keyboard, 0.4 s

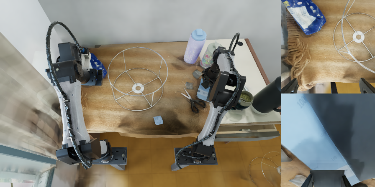R 390 865 538, -1 100 -3, 54 -2 -84, 42. L -231 604 406, 2 87 49, 100 0 -3, 93. Camera 914, -2 88 48, 100 2 0

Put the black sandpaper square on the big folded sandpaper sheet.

R> d1 f11 x1
